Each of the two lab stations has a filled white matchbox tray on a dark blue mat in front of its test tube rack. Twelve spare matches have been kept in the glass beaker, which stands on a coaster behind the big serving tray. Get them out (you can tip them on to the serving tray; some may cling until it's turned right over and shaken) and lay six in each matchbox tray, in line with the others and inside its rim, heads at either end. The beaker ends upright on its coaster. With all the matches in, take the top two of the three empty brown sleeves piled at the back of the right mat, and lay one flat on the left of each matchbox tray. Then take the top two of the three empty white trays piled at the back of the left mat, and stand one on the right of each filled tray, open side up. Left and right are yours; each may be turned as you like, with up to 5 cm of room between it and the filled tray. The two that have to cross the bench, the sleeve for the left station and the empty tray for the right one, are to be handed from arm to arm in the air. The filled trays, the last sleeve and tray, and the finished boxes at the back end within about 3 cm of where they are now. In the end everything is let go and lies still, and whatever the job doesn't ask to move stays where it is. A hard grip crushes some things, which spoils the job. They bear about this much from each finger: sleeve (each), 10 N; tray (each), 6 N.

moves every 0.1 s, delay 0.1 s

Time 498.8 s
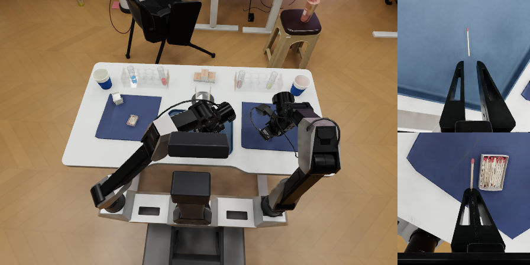C562 R573714362487597520581499559001 L511716365503592538596487525014

R526518514 L499514514503516509500
R519520510 L498512514503514508500
R511520505 L498510513503512506500
R504516500 L500510506502506503500
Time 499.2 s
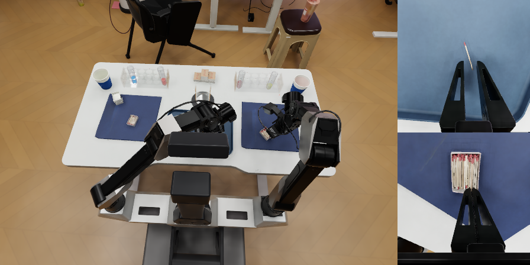C562 R579719365487597520582499558001 L511720370502591542600495506014

R501512499 L499512500
R500507499 L500512497
R500504500 L500511496
R500502500499500500514 L501510497
